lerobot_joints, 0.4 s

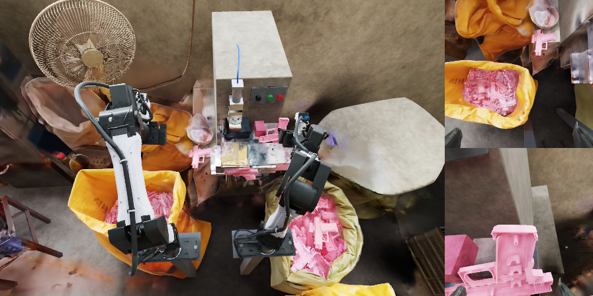R joints -31 97 46 20 -36 -6, 425 -307 88, 90 14 -41, 7 -98 -20, 70. L joints 12 77 99 -83 6 12, 279 212 275, 49 1 -87, -2 -100 -3, 92. Camera -176 1 888, 55 -3 -84, -5 -100 1
{"right_j1.pos": -30.7, "right_j2.pos": 96.9, "right_j3.pos": 46.4, "right_j4.pos": 19.7, "right_j5.pos": -35.6, "right_j6.pos": -6.1, "right_grip.pos": 76, "left_j1.pos": 11.8, "left_j2.pos": 77.3, "left_j3.pos": 99.2, "left_j4.pos": -83.5, "left_j5.pos": 5.6, "left_j6.pos": 12.2, "left_grip.pos": 100}

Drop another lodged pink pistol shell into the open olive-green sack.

{"right_j1.pos": -29.3, "right_j2.pos": 100.5, "right_j3.pos": 49.2, "right_j4.pos": 20.8, "right_j5.pos": -35.4, "right_j6.pos": -5.5, "right_grip.pos": 76, "left_j1.pos": 11.8, "left_j2.pos": 77.3, "left_j3.pos": 99.2, "left_j4.pos": -83.5, "left_j5.pos": 5.6, "left_j6.pos": 12.2, "left_grip.pos": 100}
